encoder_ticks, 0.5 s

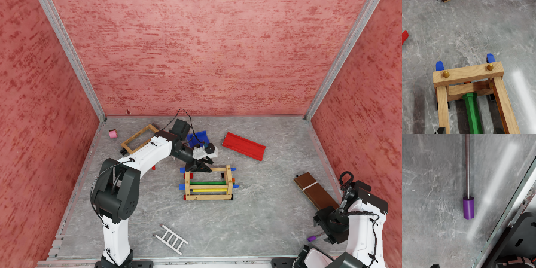R joints -38 59 43 -77 -2 32, 101 -378 103, -2 4 -100, -94 -35 1, 43. L joints -25 112 87 -43 52 64, 335 3 154, -14 -81 -57, -99 17 0, 35. Camera -101 51 885, 63 -2 -77, -1 -100 1
1614,2717,2537,1174,2029,2407,43,1764,3324,3036,1556,2645,2779,35

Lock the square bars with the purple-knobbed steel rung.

1613,2728,2465,1256,2028,2412,26,1764,3324,3036,1556,2645,2779,36
